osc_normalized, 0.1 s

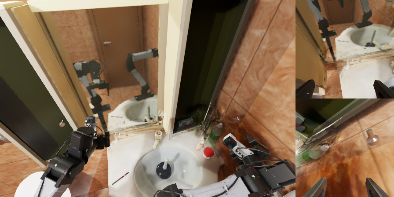R 198 -460 366, 95 -23 -23, 9 -50 86, 61. L 280 176 316, 84 1 -54, 0 -100 -1, 92. Camera -69 -60 895, 71 -1 -71, -3 -100 -1

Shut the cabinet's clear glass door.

[0.029, -0.030, 0.021, -0.109, -0.021, 0.073, -0.31, 0.000, 0.000, 0.000, 0.000, 0.000, 0.000, -1.00]
